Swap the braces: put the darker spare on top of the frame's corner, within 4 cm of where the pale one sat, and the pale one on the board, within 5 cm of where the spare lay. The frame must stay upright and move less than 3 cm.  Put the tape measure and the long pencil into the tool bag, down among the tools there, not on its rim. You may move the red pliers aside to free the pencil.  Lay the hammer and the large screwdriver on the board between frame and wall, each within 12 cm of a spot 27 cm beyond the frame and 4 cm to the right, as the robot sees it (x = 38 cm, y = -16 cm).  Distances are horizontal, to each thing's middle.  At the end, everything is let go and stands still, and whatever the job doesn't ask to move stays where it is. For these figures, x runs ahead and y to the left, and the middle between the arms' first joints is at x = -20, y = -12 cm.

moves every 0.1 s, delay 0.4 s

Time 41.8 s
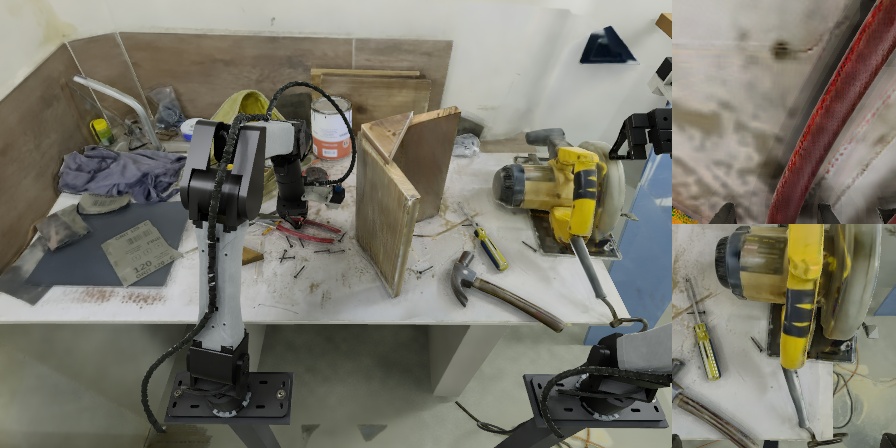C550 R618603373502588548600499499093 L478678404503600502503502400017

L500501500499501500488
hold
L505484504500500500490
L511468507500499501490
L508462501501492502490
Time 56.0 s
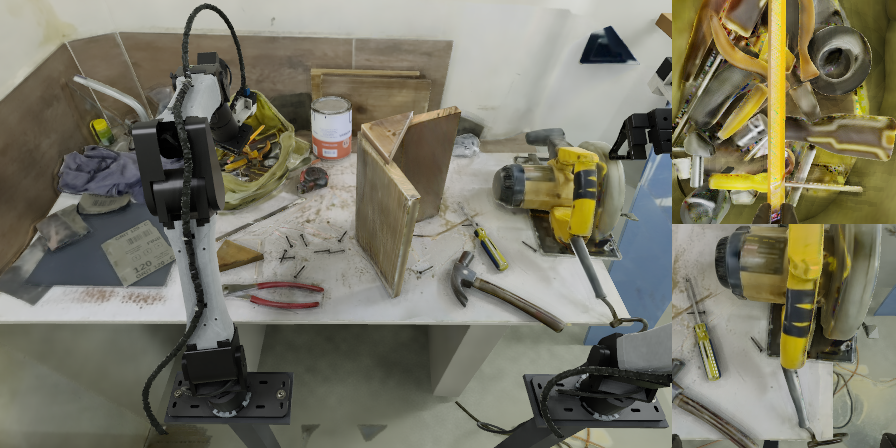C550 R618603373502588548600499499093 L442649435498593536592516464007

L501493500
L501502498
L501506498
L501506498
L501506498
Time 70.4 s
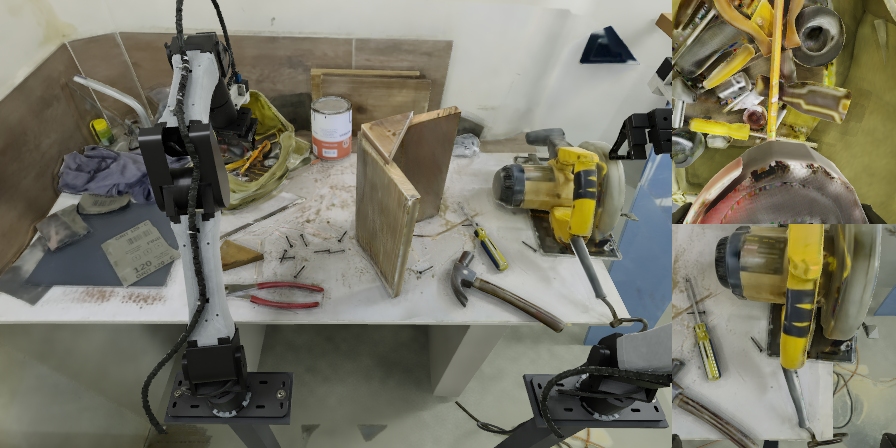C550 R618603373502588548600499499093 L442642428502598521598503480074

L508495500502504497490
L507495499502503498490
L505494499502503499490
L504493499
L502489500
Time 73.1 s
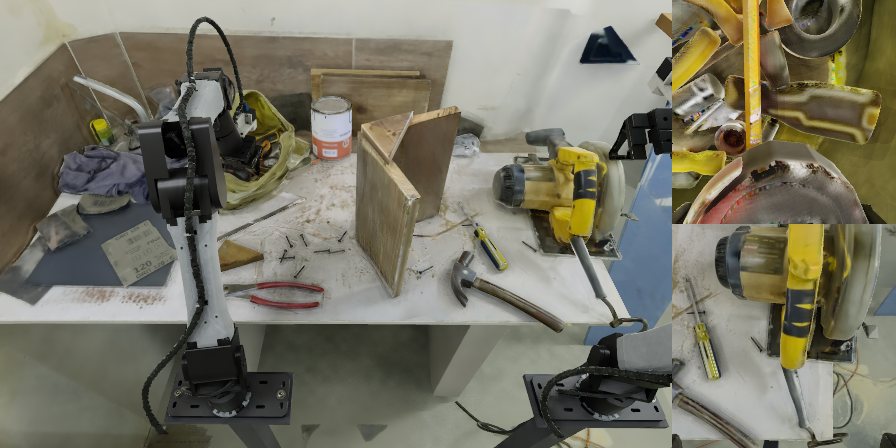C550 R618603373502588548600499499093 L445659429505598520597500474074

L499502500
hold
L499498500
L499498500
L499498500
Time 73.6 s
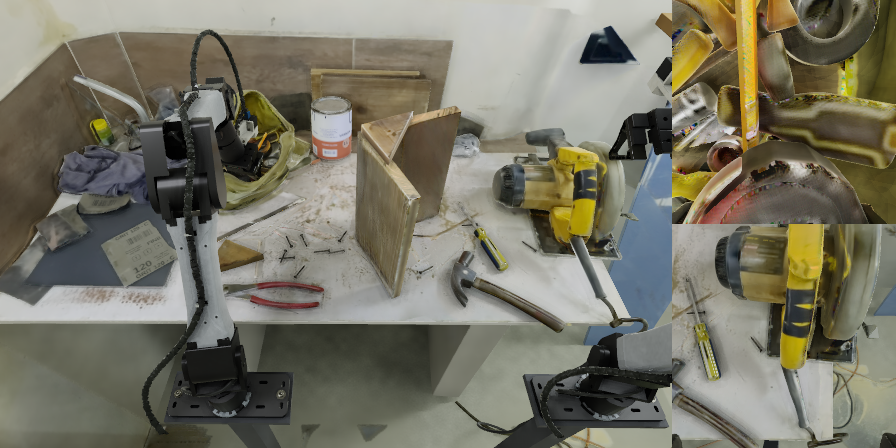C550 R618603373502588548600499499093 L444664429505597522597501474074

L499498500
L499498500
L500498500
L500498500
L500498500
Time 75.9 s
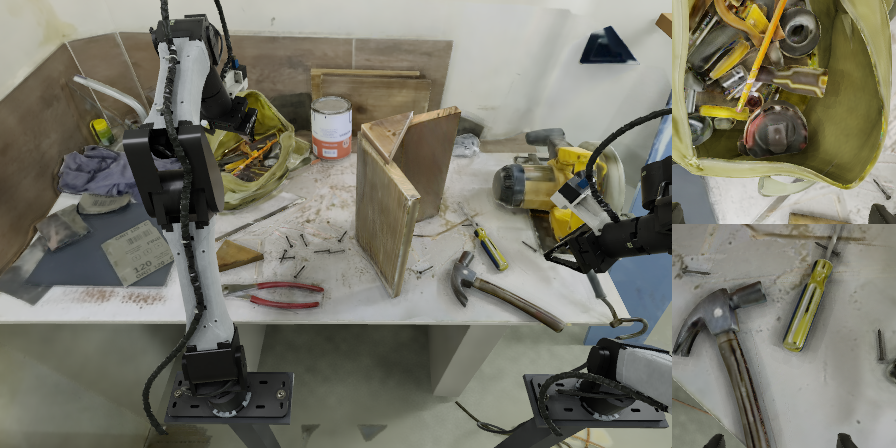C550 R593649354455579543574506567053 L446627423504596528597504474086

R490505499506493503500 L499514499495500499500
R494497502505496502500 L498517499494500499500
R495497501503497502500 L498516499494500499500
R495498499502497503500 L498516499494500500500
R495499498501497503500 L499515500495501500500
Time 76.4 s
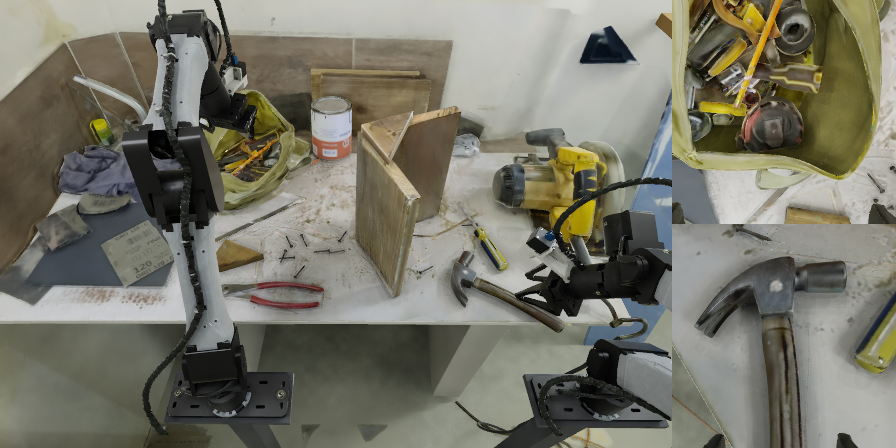C550 R586663349446574540560500580053 L446627422504596528597503474086

R495500497500498502500 L500513500496501500500
R497501497 L500507500
R498501498 L500502500
hold
hold
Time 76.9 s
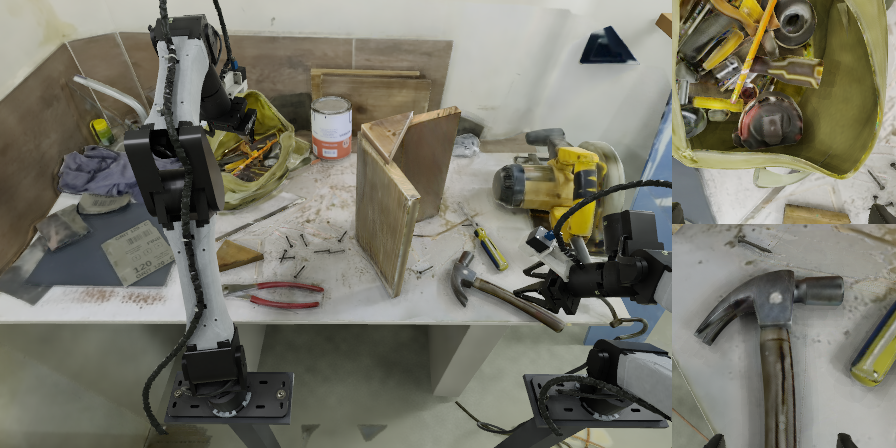C550 R585662349444572541558498581053 L446630422505597524597501475086

hold
hold
hold
hold
R496509510500502500500
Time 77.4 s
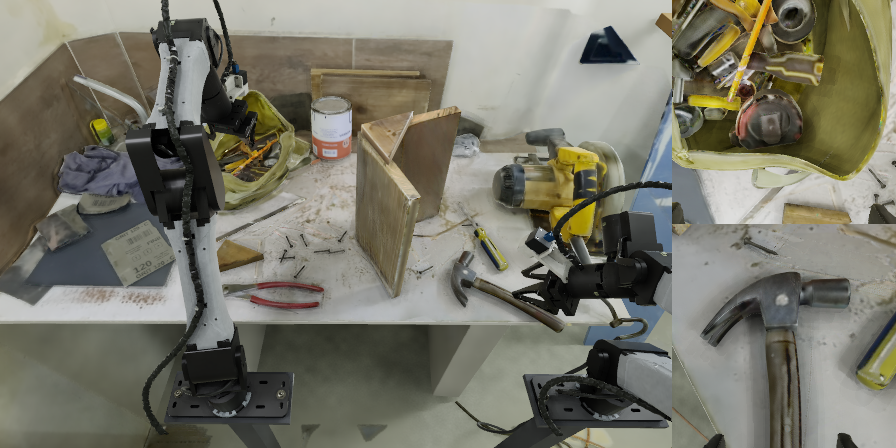C550 R584663349443571541557499582053 L446631421505597522597501474086

R491518519501504499500
R484522528504505499500
R484521536507507499500
R487514534508507499500
R489509530508506499500
R492505524507504499500
R494503519507503499500
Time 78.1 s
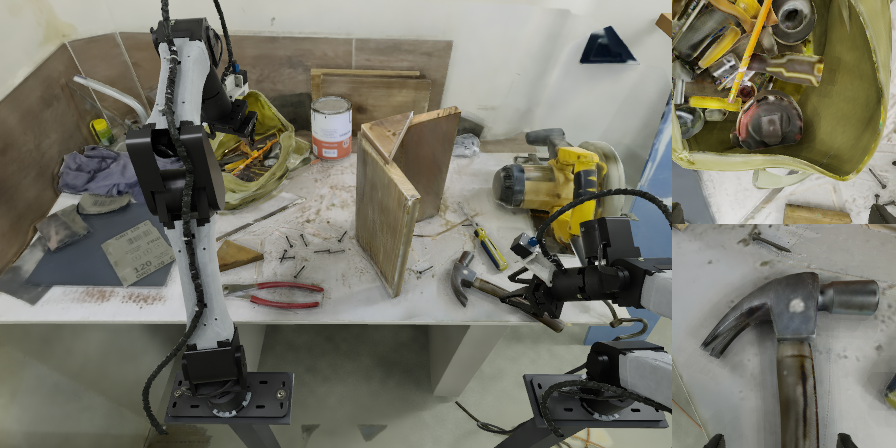C550 R578671351441572537555502583053 L446631422505597523596501474086

R496503515505503499500
R496503512505502499500
R497504510503501499500
R498506507
R500504507
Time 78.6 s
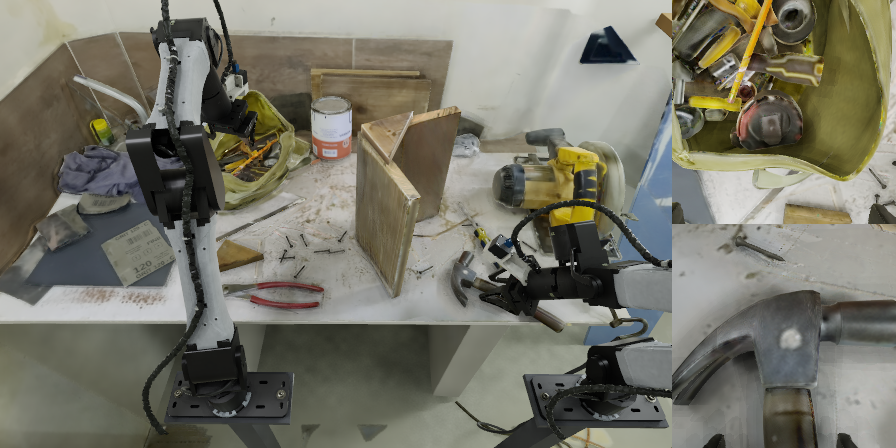C550 R573675355441571538556501583053 L446631422505597523596501474086

R501501506502502498500
R502499508502502498500
R503499508502502498500
R503499508502502498500
R503499508502502498500
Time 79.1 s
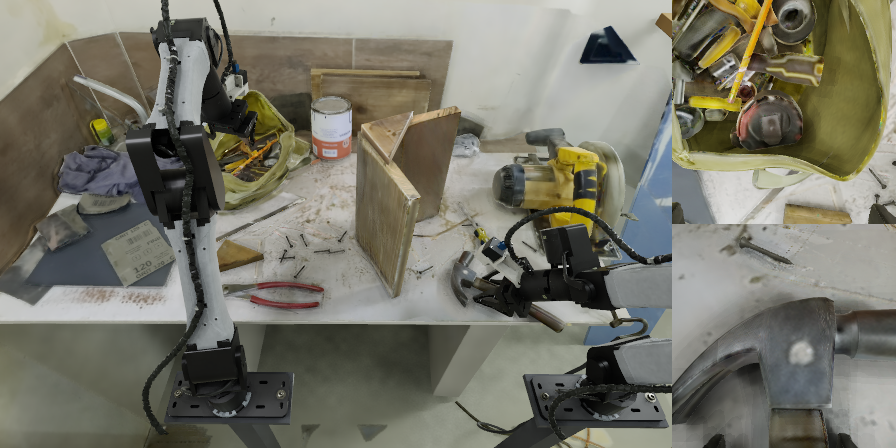C550 R571678355440571538555502583053 L446631422505597523596501474086

R503499507502502498500
R503499506502502498500
R502499505
R501498503
R500498502
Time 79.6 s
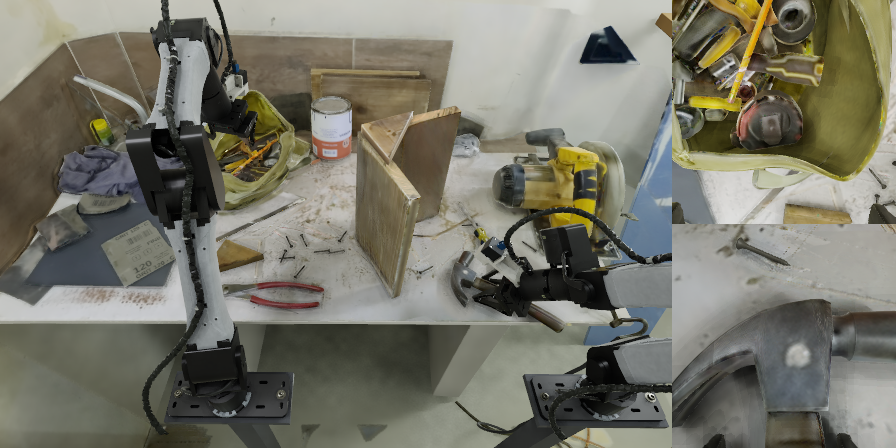C550 R571678356441571539556501583053 L446631422505597523596501474086

R499498501
R499498500
R498498500
R498499499
R499499499
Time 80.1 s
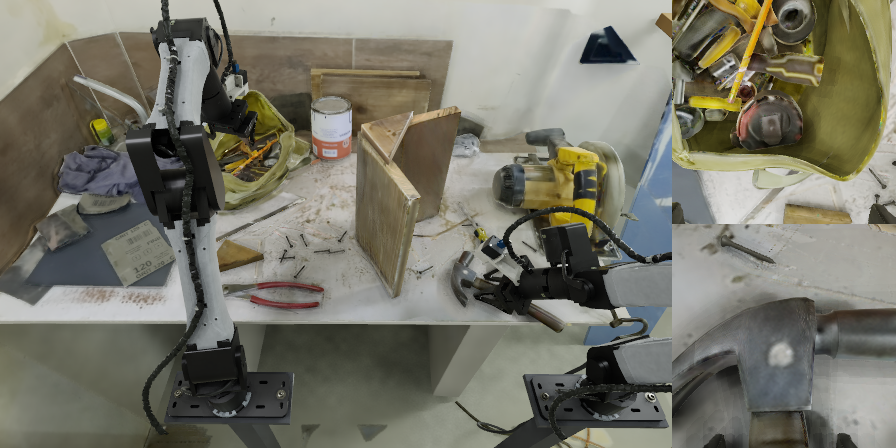C550 R572678357443572541557498582053 L446631422505597523596501474086

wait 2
R499499500500499501460
R499499499500499501460
R499499499500499501466
R500500500500499500477
R500500500500499500477
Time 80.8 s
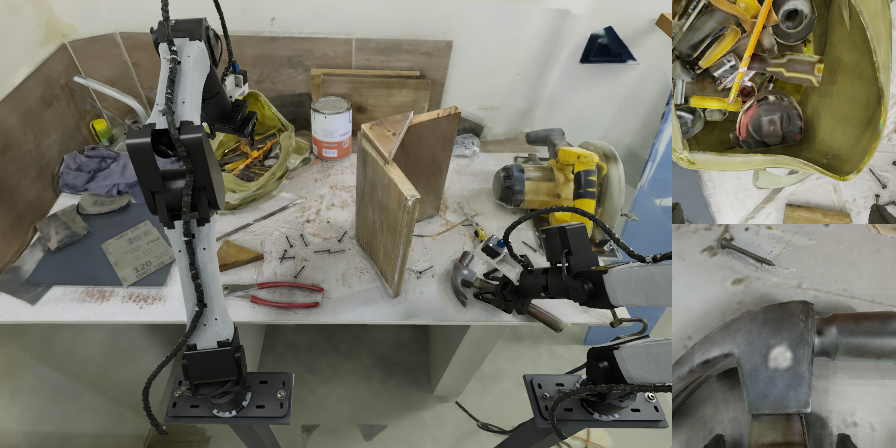C550 R572678357443571541557498582035 L446631422505597523596501474086

R499499500500499500477
hold
R495476506505498502490
R492453513509496505490
R492448515508495505490
R491448519507494505490
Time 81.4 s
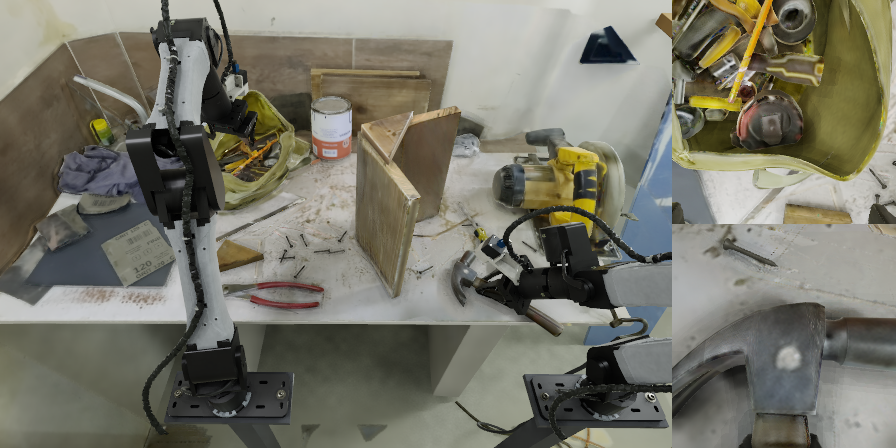C550 R572678357443571540557499582024 L446631422505597523596501474086

R493448526503492504490
R496448531500491503490
R499441541501491503490
R501436546503490504490
R503436544503490505490
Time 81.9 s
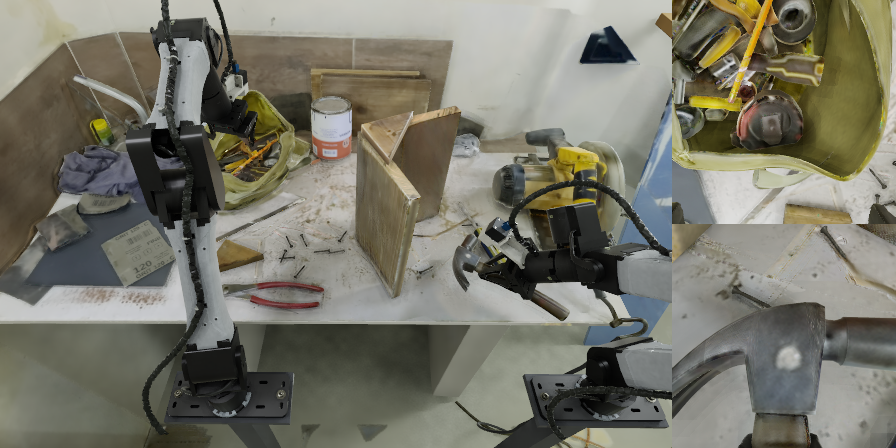C550 R571666360441570540554497584024 L446631422505597523596501474086

R504438542502490506490
R505442539501491506490
R506443538501492507490
R506444538501493507490
R506445538501493508490
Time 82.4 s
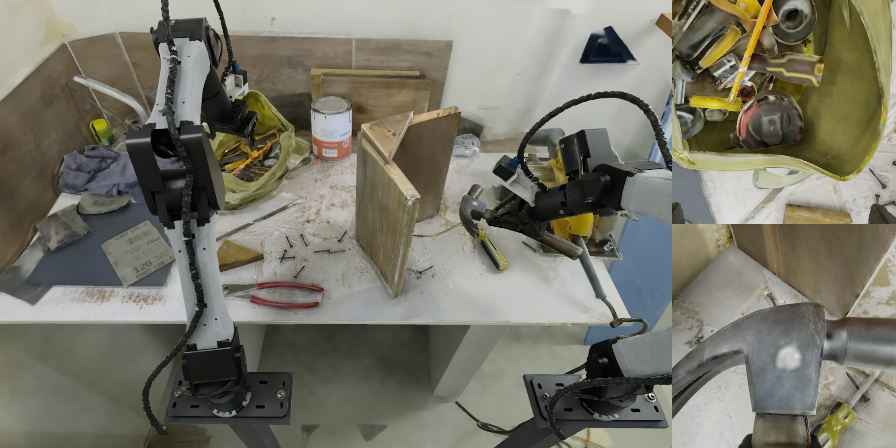C550 R575643381440571536549498587024 L446631422505597523596501474086

R503448539502495508490
R500451540502496508490
R490459542501498506490
R482464546501500505490
R469474549503500505490
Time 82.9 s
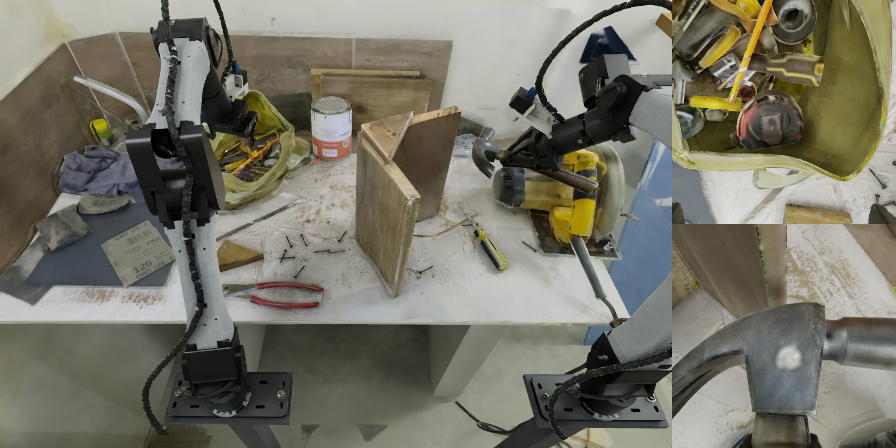C550 R581624402437570534546497589024 L446631422505597523596501474086

R458483550504500505490
R446497548505499505490
R442507549507498505490
R443521543507496504490
R445528542509494504490
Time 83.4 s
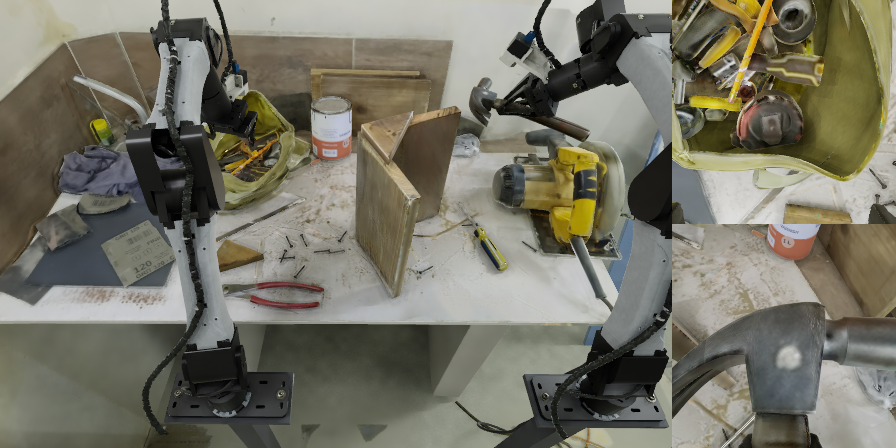C550 R578613422437568537546494589024 L446631422505597523596501474086

R448535535510492503490
R450537531511490504490
R452543523510488504490
R452549518509487505490
R456545513508488505490
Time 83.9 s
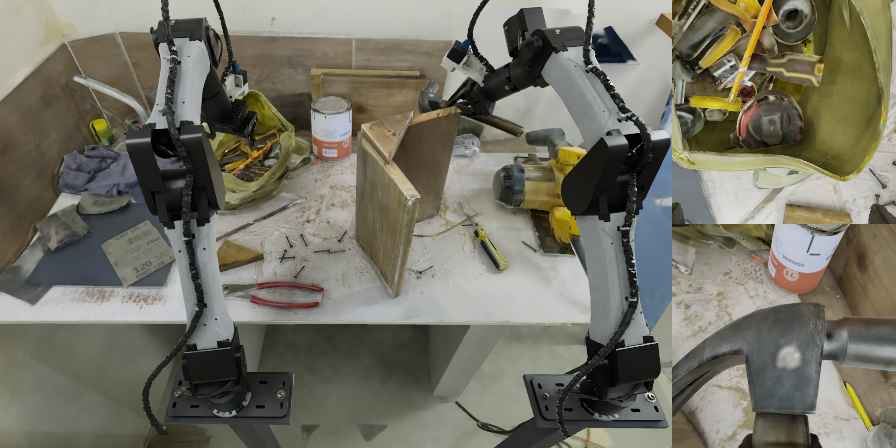C550 R554629437433567531538495592024 L446631422505597523596501474086

R460542509507488506490
R467532507506490506490
R473522506506492506490
R480510508507495507490
R484500510509496507490
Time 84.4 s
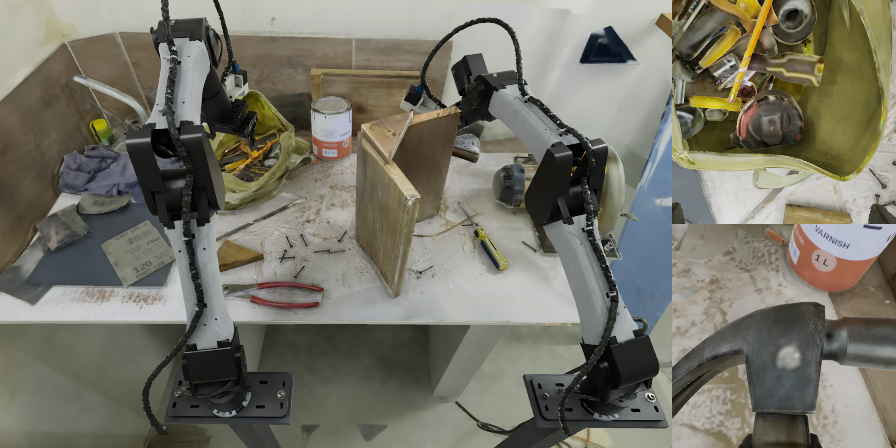C550 R541653440431569523527496596024 L446631422505597523596501474086

R487497510509497507490
R488495510508498507490
R489494509507498507490
R490493509507498506490
R495506503502500503490
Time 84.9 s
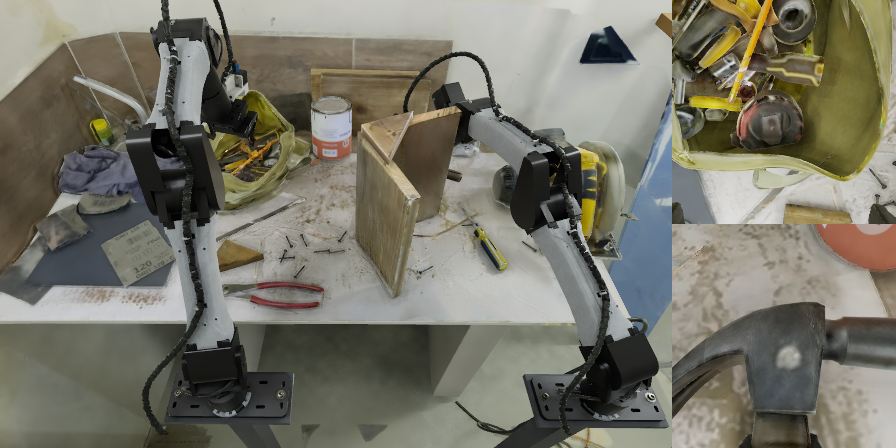C550 R536669440431570518523498597024 L446631422505597523596501474086

R500523497497501499490
R500521496496501499490
R498509500
R496501502
R496501502
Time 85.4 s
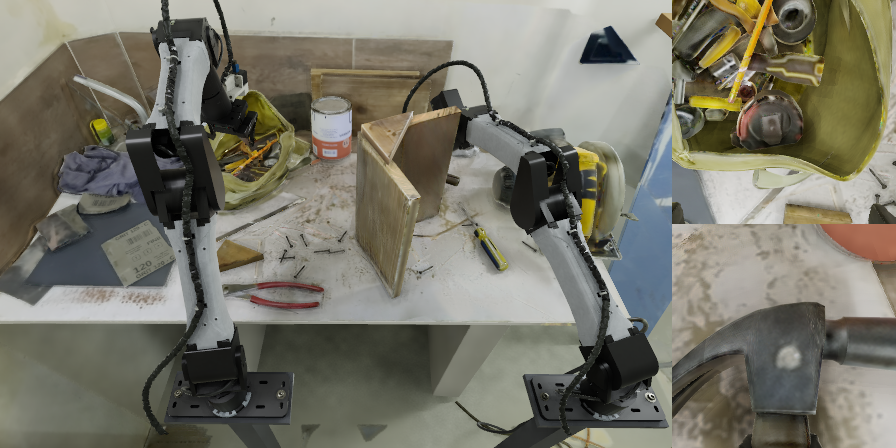C550 R536674440431570518523497597024 L446631422505597523596501474086

R496501502
R496501502
R496500502
R497500502
R497500501
R497501500
R498501500
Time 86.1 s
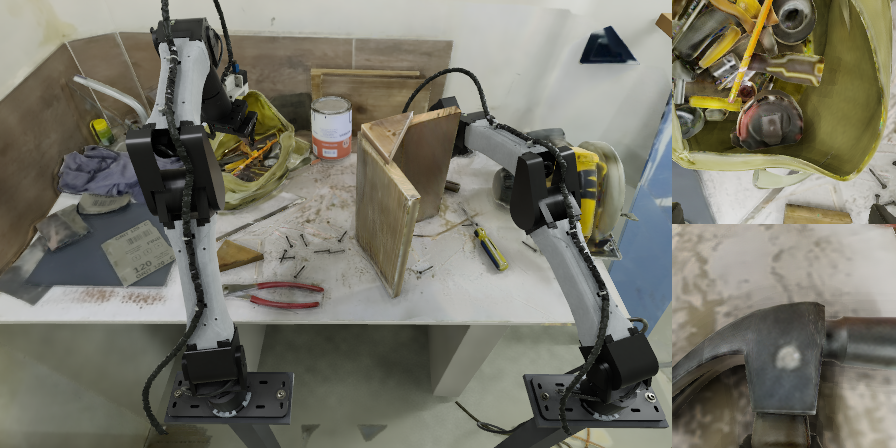C550 R537677439432572517524500597024 L446631422505597523596501474086

hold
hold
hold
hold
hold
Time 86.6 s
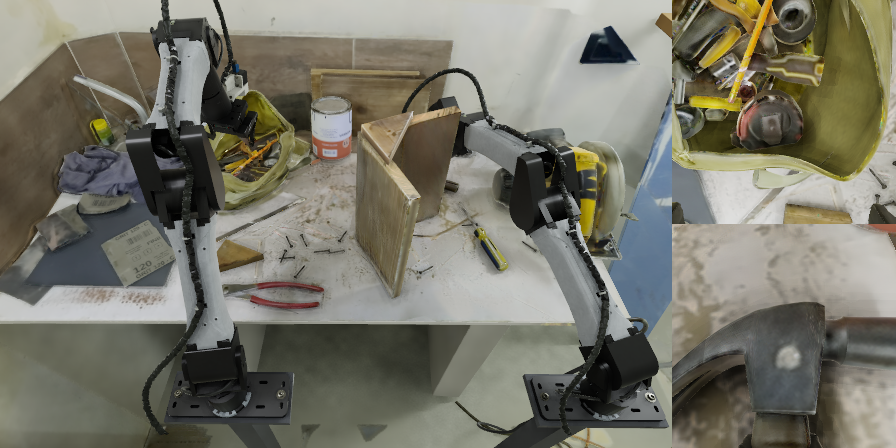C550 R536677440432571518524499597024 L446631422505597523596501474086

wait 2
R499501499500499500531
R499501499500499500531
R509490495497500499526
R522481489494501496500
R536466489492506496495
R544450491493510497495
R558436492496515498500
R565431491498518499500
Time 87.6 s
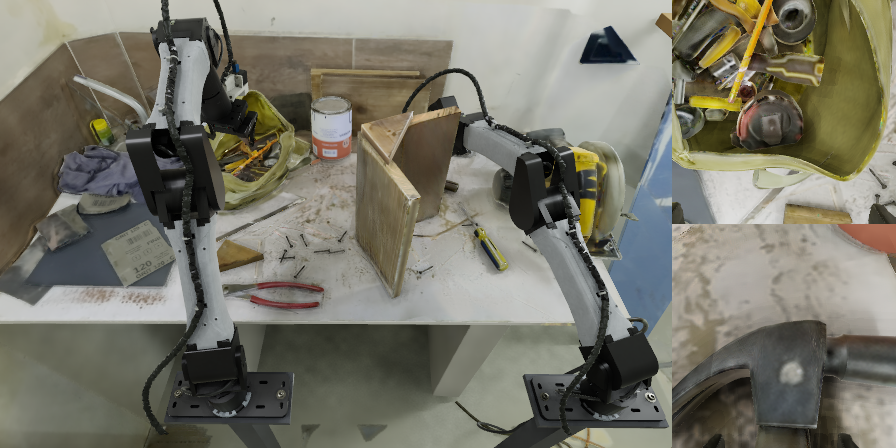C550 R535676439429569516521500598053 L446631422505597523596501474086

R566441480496521497500
R563452473495522496500
R558467461491524493500
R555477455489527491500
R547487448488529488500
